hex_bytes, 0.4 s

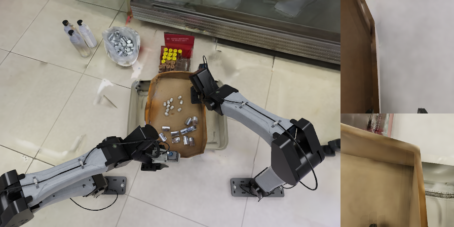R 100 746 376, -8 83 55, 100 4 8, 38. L -41 749 92, 62 78 -11, -12 -4 -99, 39. Camera 851, -3 94 35, 100 3 0

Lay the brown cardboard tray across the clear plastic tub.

8157F36D380B7817B77FA89383D67B7A57ED80A7FF
